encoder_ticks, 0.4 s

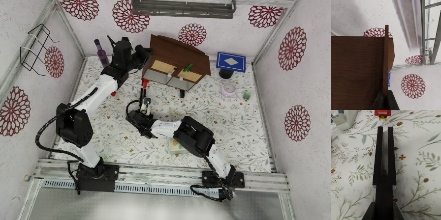R joints 62 128 80 2 36 58, 334 127 33, 80 23 -56, 2 -94 -35, 20. L joints -19 103 88 -1 14 -67, 507 74 312, 79 -55 -25, 1 -41 91, 6. Camera -122 -21 935, 46 1 -89, 5 -100 1
2756,3508,2953,2067,2462,2703,20,1827,3223,3054,2038,2211,1282,6

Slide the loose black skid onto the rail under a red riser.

2752,3508,2973,2062,2462,2707,6,1827,3223,3054,2038,2211,1282,0
